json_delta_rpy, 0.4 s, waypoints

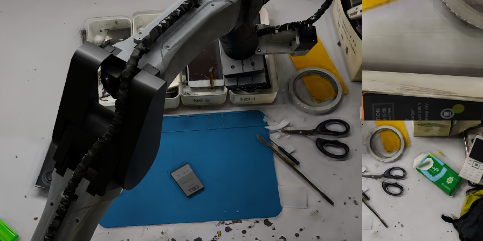R 272 -277 322, 48 0 -87, 0 -100 0, 93. L 466 -75 32, 18 -22 -96, -98 -5 -17, 80. Camera -4 5 704, 48 4 -88, 1 -100 -4

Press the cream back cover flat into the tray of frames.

{"right": {"position": {"x": -0.1, "y": 0.1, "z": 0.1}}, "left": {"position": {"x": 10.1, "y": 32.6, "z": 58.6}, "rotation": {"roll": 3.7, "pitch": -1.5, "yaw": 5.5}, "grip": 0.80}}
